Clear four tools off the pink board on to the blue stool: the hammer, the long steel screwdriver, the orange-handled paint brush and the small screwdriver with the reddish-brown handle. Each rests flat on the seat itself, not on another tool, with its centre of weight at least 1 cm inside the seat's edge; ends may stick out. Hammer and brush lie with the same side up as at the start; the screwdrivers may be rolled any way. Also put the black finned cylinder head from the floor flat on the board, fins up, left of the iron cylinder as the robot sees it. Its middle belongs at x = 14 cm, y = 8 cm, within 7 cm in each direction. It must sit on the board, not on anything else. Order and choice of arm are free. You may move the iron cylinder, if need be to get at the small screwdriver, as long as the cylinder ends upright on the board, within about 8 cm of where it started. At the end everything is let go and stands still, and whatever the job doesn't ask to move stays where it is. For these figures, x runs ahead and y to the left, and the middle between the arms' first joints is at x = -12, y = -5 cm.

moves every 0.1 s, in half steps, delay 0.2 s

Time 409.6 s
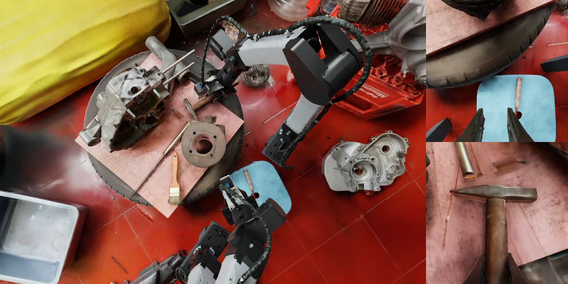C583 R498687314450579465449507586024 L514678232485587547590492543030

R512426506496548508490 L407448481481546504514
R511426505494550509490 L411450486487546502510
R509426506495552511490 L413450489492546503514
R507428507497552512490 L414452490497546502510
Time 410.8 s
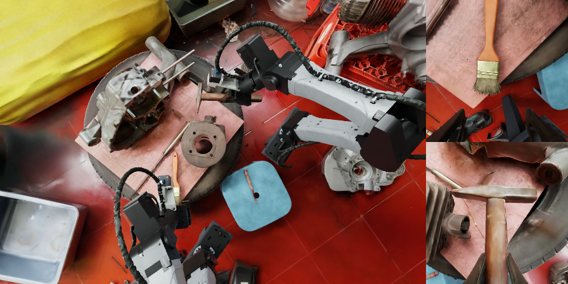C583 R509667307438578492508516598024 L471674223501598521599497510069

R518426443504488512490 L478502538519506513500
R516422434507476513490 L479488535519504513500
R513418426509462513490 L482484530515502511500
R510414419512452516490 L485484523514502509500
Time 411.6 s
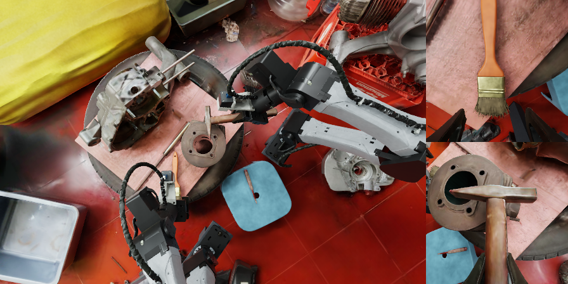C583 R517656288443580480491518598024 L469680226501597524600499503069

R515460378510412520490 L494488509506500505500
R516470372510408520490 L496494505
R520480374511410522490
R521488382512416523490
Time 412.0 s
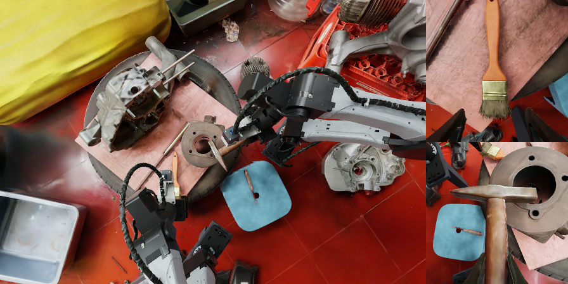C583 R521654268460582459446516583024 L468679228498596528600501503069

R522498390513424528490
R522506393511430532490
R528516396506438533490
R530520395502446533490
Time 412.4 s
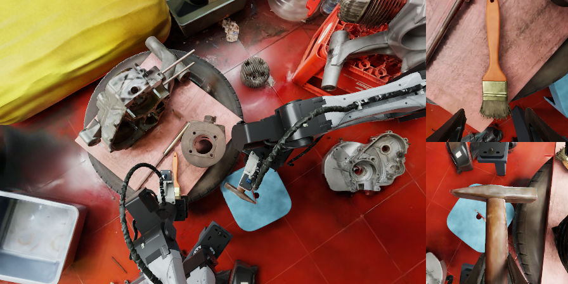C583 R529658247485585450412512546024 L468679228498596529600501503069

R530530392496450535490
R526536385490452534490
R504544393481458528490
R483544398473464524490
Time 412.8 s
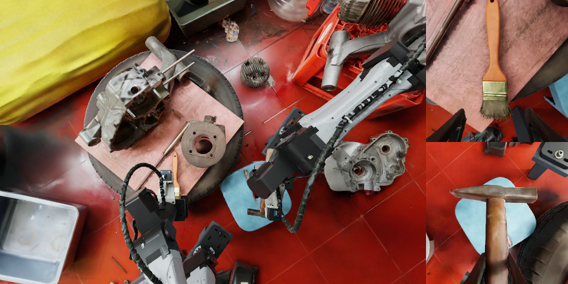C583 R541668233499589455401504510024 L468679228498596529600501503069

R456546411464470519490
R444544415458468513490
R435544421454466508490
R428542428452468505490
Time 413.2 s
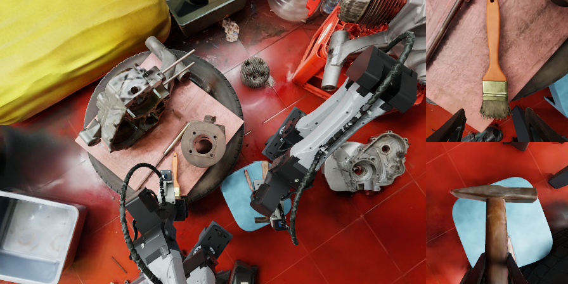C583 R544684225507591459400504492024 L468679228498596529600501503069

R435538434451470508490
R441536439453474510490
R449524440455478513490
R453518442459482515490
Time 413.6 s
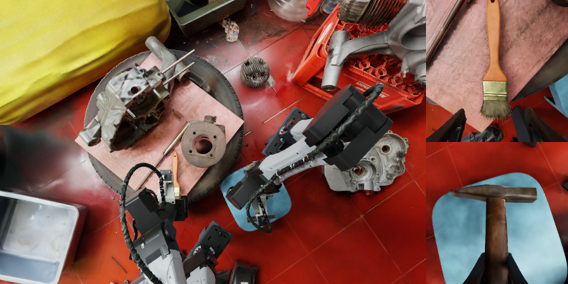C583 R538700223518587455402512483024 L468679228498596529600501503069

R457500444463488517490
R460488448467490516490
R463474453469494515490
R468468459472494513490
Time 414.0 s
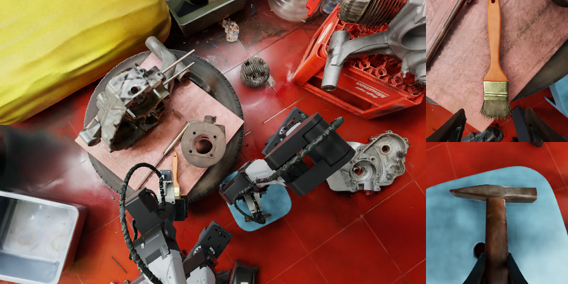C583 R537710221522584451403511477024 L468679228498596529600502503069

R471466464475496510490
R477468468477496506490
R478468469479496505490
R478468469479496505490
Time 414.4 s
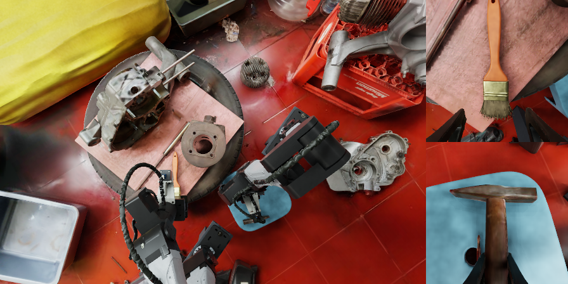C583 R535710219519583448403507476024 L468679228498596529600502503069

R480472472482496506490
R486476478485496506490
R492484486491498504490
R496488491495498504490
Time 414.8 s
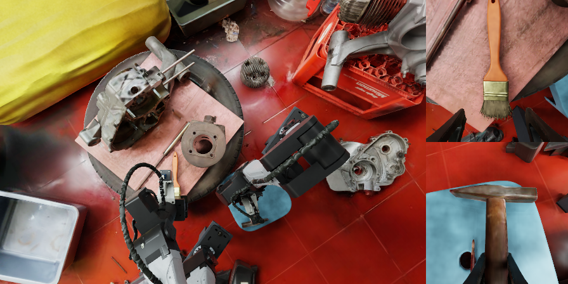C583 R533708217519581444403506475024 L468679228498596529600502503069

R496492495
R496496498
hold
hold
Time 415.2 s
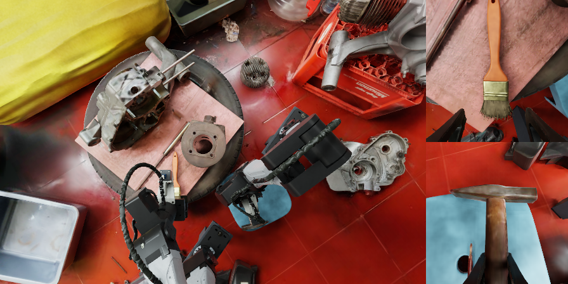C583 R532707215519579441404503473024 L468679228498596529600502503069

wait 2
R514498505500494500490
R527494510500486500490
R551500520502474499490
R574508531502462496490
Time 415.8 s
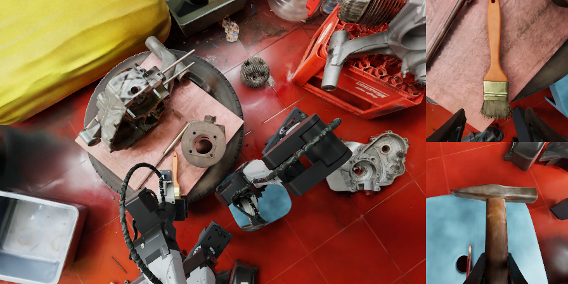C583 R532706215518578441404501472024 L468679228498596529600502503069

R573534533505466494490
R564552530506474491490
R544556523506484491490
R531554519505492494490
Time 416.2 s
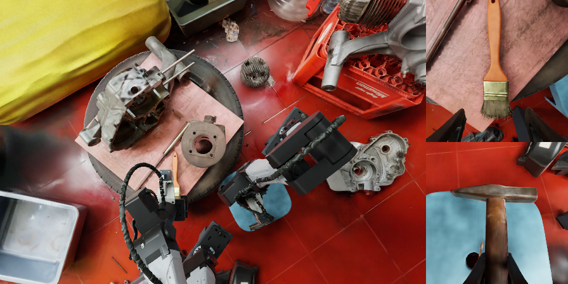C583 R537706217524578443409499459024 L468679228498596529600502503069

R523540511502494496490
R519534509
R520526510502496496490
R523520511504498495490
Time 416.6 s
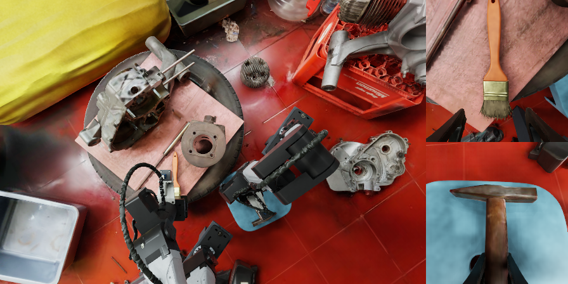C583 R539712218528579445410500456024 L468679228498596529600502503069

R523514511504498492514 L502512499
R524514512504498492513 L500522497
R526514516506498491512 L500544500
R524518520509498491500 L501564502
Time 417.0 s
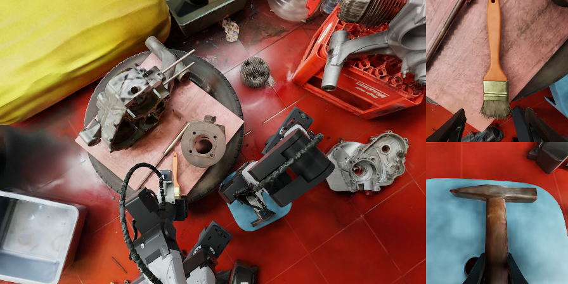C583 R539713217527578443411498455030 L468679229497596529600502503069

R524512522510500493500 L502568506
R518502522510500493500 L498556514
R511482522508500494500 L495540521
R508466524506500495500 L494534519
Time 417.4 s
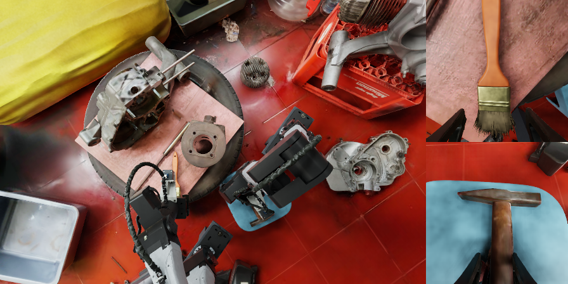C583 R540714217528577443411499455036 L468686228499596526600500503069

R497440530509506496500 L498526511503496500485
R490422534510510497500 L500520503503496500485
R479412542518526494500 L502514499500498500460
R475410550524538492500 L505512496500498500460
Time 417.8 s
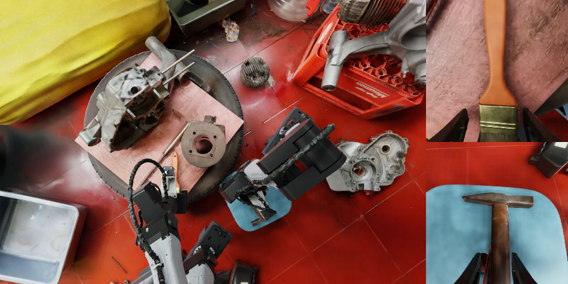C583 R540707219528577443411499455036 L467690231498596528600501503059

R469420559532552489500 L505512494499498498460
R468428568537562486500 L505512494499498498465
R471440575539566482500 L505500494499500498465
R473446579537568483500 L506486495499500498466
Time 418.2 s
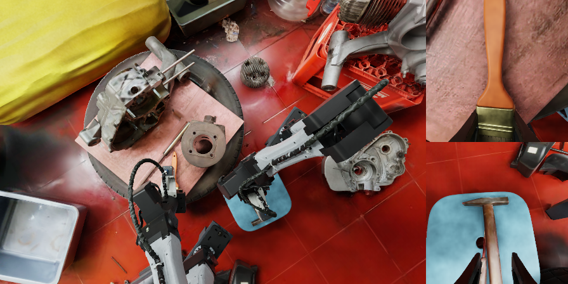C583 R535693222520578441406498466036 L467690231497596529600502503036

R477452581534566483506 L506470495
R481456583530564483506 L506454495
R482462584528562485508 L504434499500496500490
R486464587527560486505 L502422503501494502490
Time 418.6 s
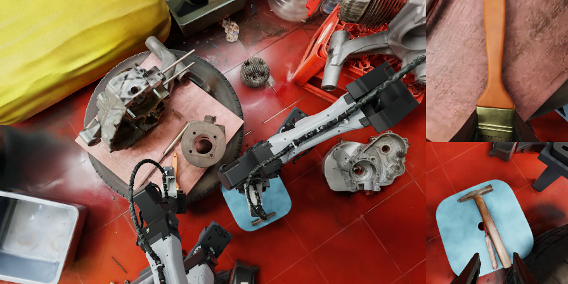C583 R530682230507584446400506496038 L467690231498596529600501503036

R489466587523558488507 L509416499503486500490
R490466589522556489505 L515416489500482500490
R493470589519556489507 L523422484502472499490
R496472590519554489500 L529430482502466499490
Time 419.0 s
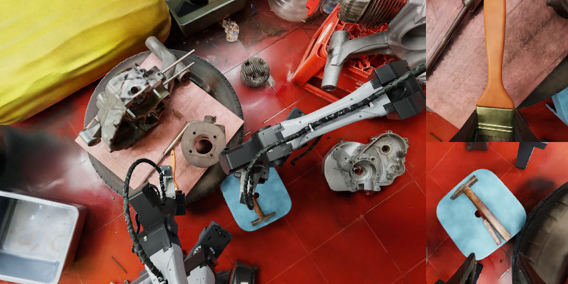C583 R528676241498588452404512525048 L468680232496595530600502505036

R500474592519554489506 L536438479502460499490
R501476593517552490500 L539442479503456500490
R501480598517554490507 L546442479506456501490
R504484601517554490506 L552444480508456504490
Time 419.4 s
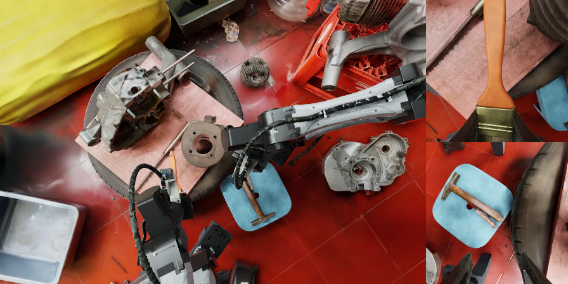C583 R526672253490590458415515551056 L472670231492594532599502517036

R507488606519554489509 L558448478510462503490
R510490609519556489506 L560452477510466503490
R513496617519558489509 L564458476510472503490
R516500624519558486507 L568462478509478506490
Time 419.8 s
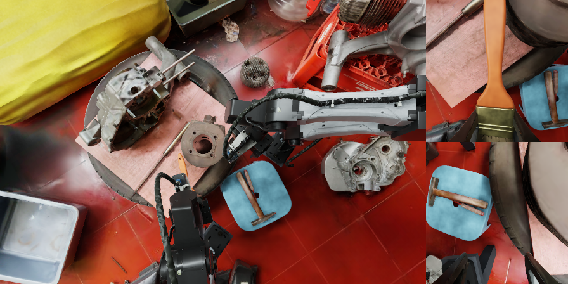C583 R526670267484592466435516574065 L484663229488593534596501529036

R523512644520564483511 L574470479509482506490
R529520659519568482508 L575476481511482505490
R540534671519568482505 L585490481510478503490
R542540677522564482500 L596504483507476503490
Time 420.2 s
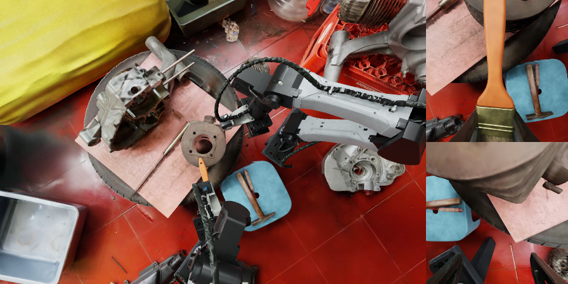C583 R527671288479595478472516595079 L502659225489592538596501528036

R546548679523558484500 L608526482504468502490
R551552683524556485500 L616540480504458499490
R561556680525558487500 L622554484504450495490
R570560679526560488500 L624564487505446489490
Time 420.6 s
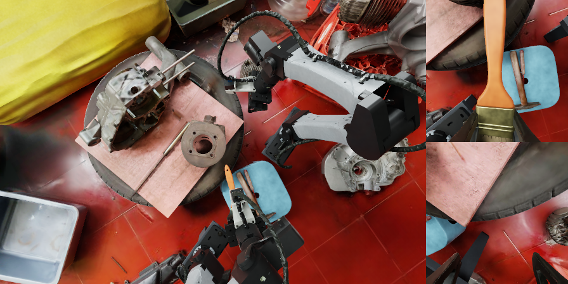C583 R534679312481597486512516598082 L521664219485593534596505528036

R580566672525562490500 L623566495504450485490
R587572669526566491500 L623572495501458484490
R582582651524562492500 L619574498498472484490
R573590635524558492500 L617574502497484485490
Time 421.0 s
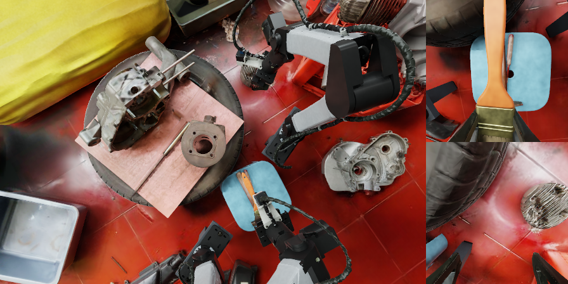C583 R545691335482598496544511589082 L540678216478593528589507546036

R550588607521542492500 L602572505496496488490
R533580587519530492500 L591572510497504492490
R519554568519518492500 L569568510498506494490
R515536555516512491500 L553564509498508497490
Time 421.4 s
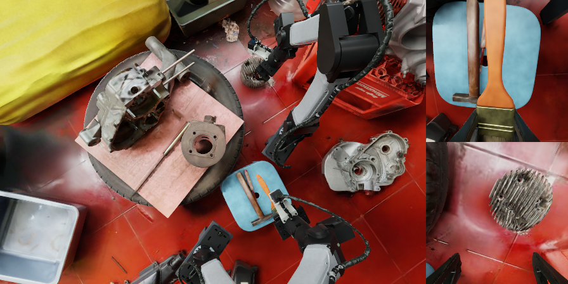C583 R554708349483598504565509575082 L557692216481595525585503552036

R516514543513510491500 L534556505499508498490
R518506532510508490500 L526550506499508498490
R519500523506508491500 L518538504500506500490
R520500518506506491500 L510530503501506502490
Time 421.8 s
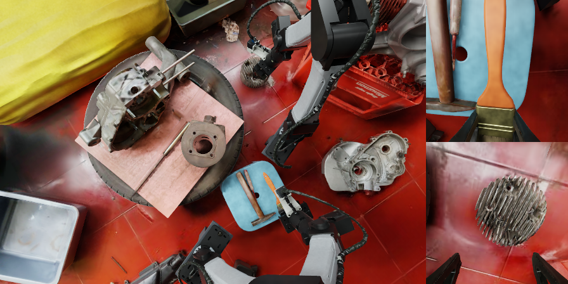C583 R553714354483598509568505573082 L564703217484596524586502551036

R519500513503506490500 L503516500500506503490
R518500512503506490500 L498508501501506504490
R517500510501506492500 L492504499499504506490
R512502506501504494500 L489502498499504508490
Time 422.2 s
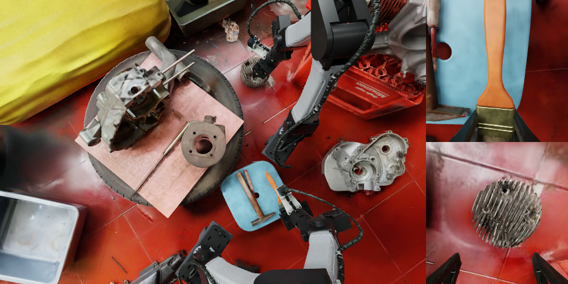C583 R554714356484598511569503572082 L567707217487596525587499550036

R508502504 L486502498499504508490
R504502499 L485504496497504510490
L485504496497504510490
L488502497499502508490
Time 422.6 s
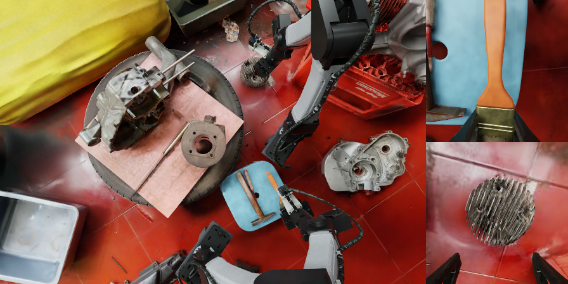C583 R556714357487598512571501571082 L568708218488596525587498549036

L492500499499502506490
L498498501
L501496502
L504496502
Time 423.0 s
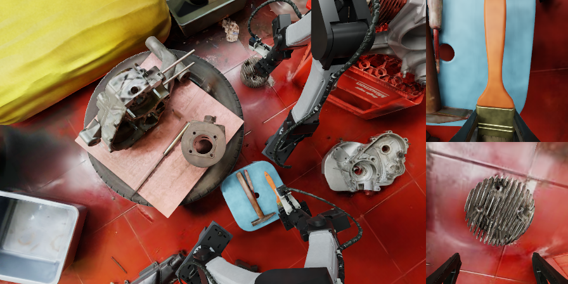C583 R556714357487598512571501571082 L566708217485596524588502548036

L504498502
L504498502
hold
hold
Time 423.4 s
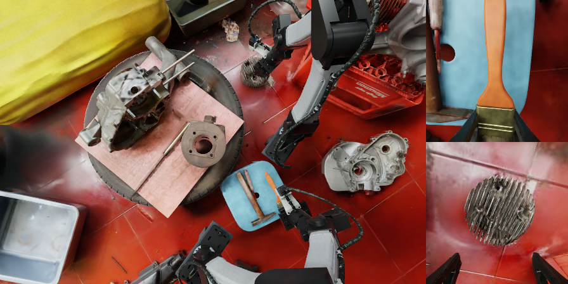C583 R556714357487598512571501571082 L566708217484596524588503548036

L506508505
L510516510
L511528512502498499490
L511534512
L508532511
L508528511
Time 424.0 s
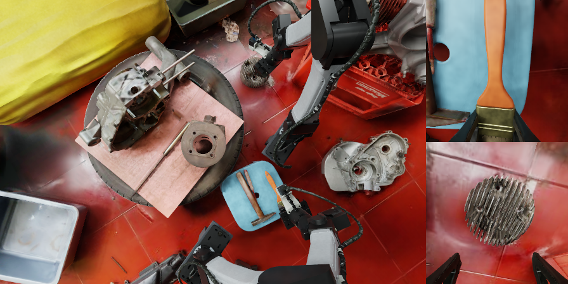C583 R556714357487598512571501571082 L567711217483596524588504548036

L509522509
L509520509
L506514508
L503510508
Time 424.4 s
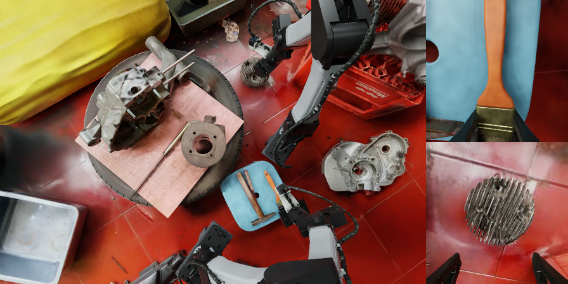C583 R556714357487598512571501571082 L567715217483596524588504548036

L504506505500498497514
L504506505500498497513
L502506503500498497512
L502506503
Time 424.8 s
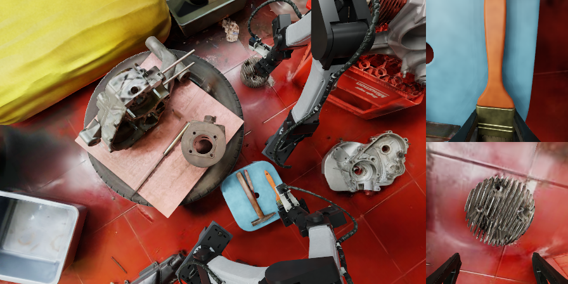C583 R556714357487598512571501571082 L568716218484596524588503548041

L500504503
L498504501
L496504501
L496504501
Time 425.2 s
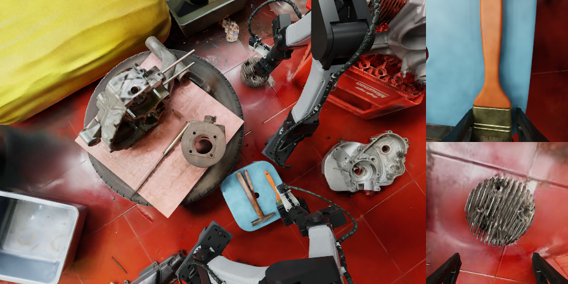C583 R556714357487598512571501571082 L568716218485596525588501548047

L494490499
L493476497
L479448491494500502500
L467422485490500503500
L438412476482498503500
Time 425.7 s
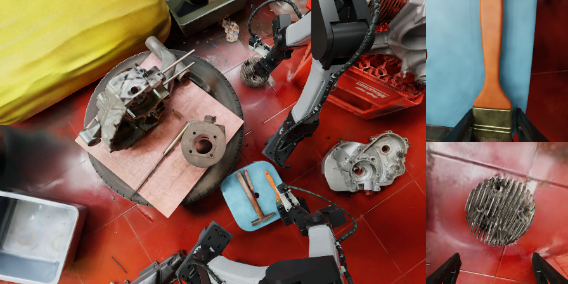C583 R556714357487598512571501571082 L568716218484596525588502548047

L414416466477500502500
L394454458472500505500
L388484455472502505500
L421502463478504504500
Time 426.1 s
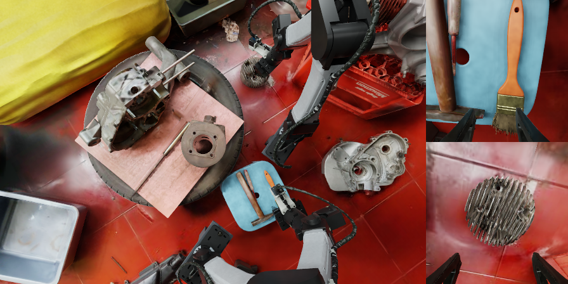C583 R556714357487598512571501571082 L559706216484597519587505550047

L453506472486504498500
L493498487494506492500
L508492494497504490500
L514486499499502491500
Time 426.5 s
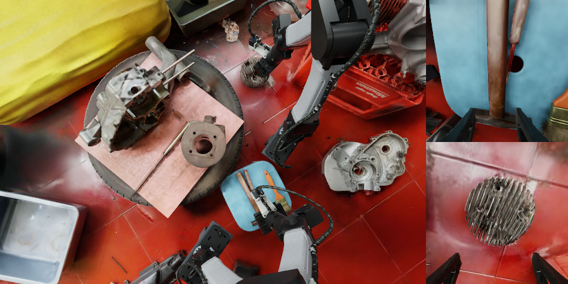C583 R556714357487598512571501571082 L544707211477597508586516549047

L513486501499502491500
L510484500500502493500
L510484500500502493500
L509486499500502493500
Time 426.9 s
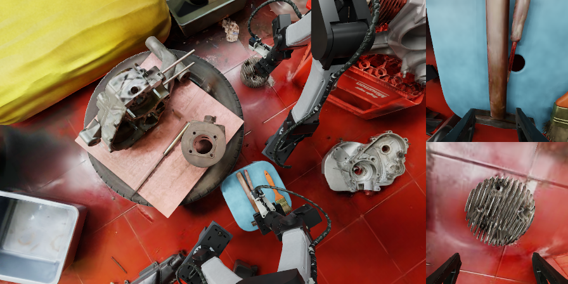C583 R556714357487598512571501571082 L544708210479597508586515548047

L503492498
L498500497
L495502496
L496502498
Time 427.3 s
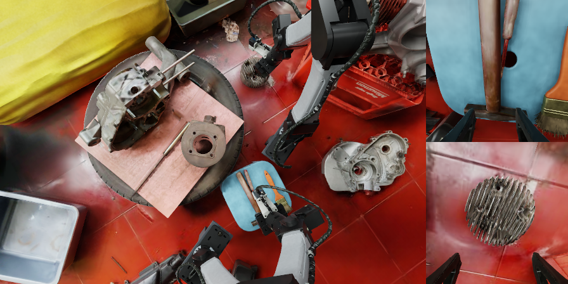C583 R556714357487598512571501571082 L546706211483598508587512547047

hold
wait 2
L497516502
L492530503
L491544504
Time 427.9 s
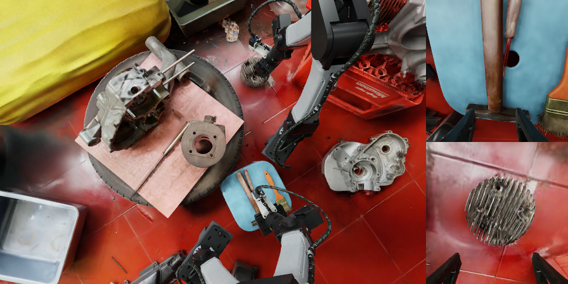C583 R556714357487598512571501571082 L545706210482598508587512547047

L491554504
L494552505
L497546507
L502532506500500500486
